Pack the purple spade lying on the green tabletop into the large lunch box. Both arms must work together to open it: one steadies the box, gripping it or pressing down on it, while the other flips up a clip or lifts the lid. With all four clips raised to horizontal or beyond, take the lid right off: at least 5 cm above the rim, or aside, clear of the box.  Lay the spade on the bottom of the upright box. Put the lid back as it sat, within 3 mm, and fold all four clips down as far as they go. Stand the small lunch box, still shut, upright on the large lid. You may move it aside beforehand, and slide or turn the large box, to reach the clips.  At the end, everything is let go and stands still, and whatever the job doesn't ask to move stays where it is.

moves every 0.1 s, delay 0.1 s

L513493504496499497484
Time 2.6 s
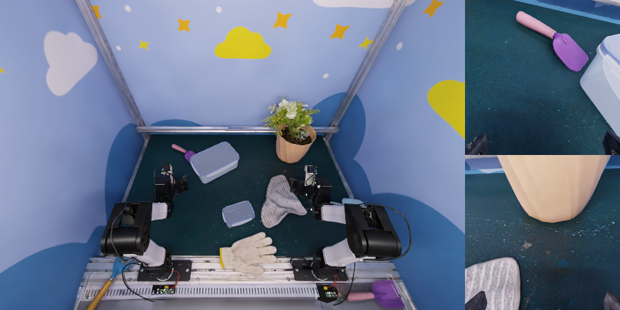C550 R586693377486545588599503514093 L430700378496554584599490511093

L525486507493497494484
L535477512491496491492
L525479509493494492500
L521486506490492492484
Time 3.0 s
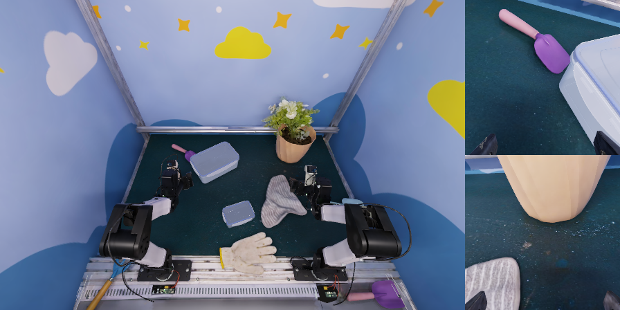C550 R586693377486545588599503514093 L441694382501558582598484510078

L523493503486491491484
L530488507485491490492
L523491506488493492500
L520500507486492493484
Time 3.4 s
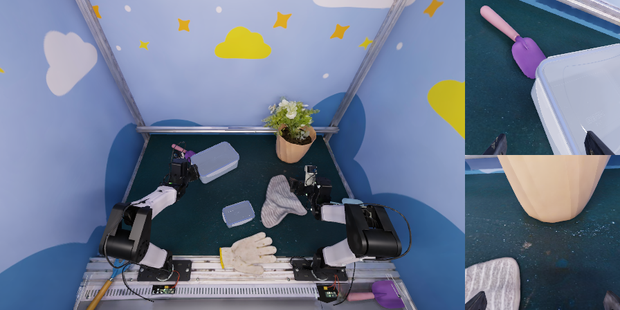C550 R586693377486545588599503514093 L451687386504564576596475516062

L521507508483491492484
L528501515483491491492
L522499509488493493500
L519501510488493493484
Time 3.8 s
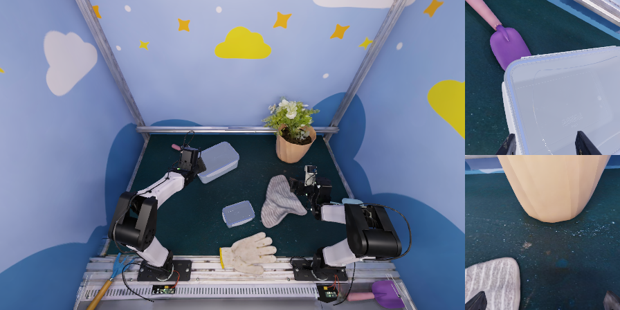C550 R586693377486545588599503514093 L460685391506573568592470524047

L519507513486493493484
L527506522485493492492
L524505515488495493500
L524506513488495492484
